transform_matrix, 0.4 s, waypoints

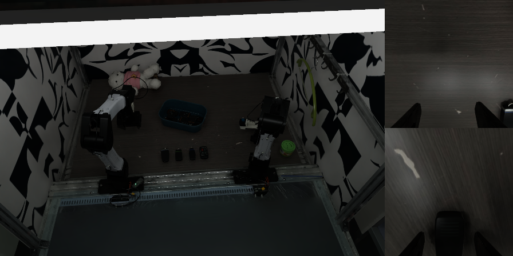R 210 -358 22, 7 16 -98, 94 -34 1, 58. L 255 258 108, 19 0 -98, 0 -100 0, 65. Camera -668 36 1138, 65 -5 -75, -8 -100 0
right matrix: 0.338 0.939 0.066 0.210 0.925 -0.344 0.163 -0.358 0.176 0.006 -0.984 0.022; gripper: 0.058
left matrix: 0.981 -0.003 0.192 0.255 -0.003 -1.000 -0.003 0.258 0.192 0.002 -0.981 0.108; gripper: 0.065

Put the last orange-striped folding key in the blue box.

right matrix: 0.351 0.935 0.054 0.210 0.920 -0.355 0.168 -0.357 0.176 -0.009 -0.984 0.019; gripper: 0.059
left matrix: 0.981 -0.004 0.193 0.255 -0.003 -1.000 -0.003 0.258 0.193 0.002 -0.981 0.108
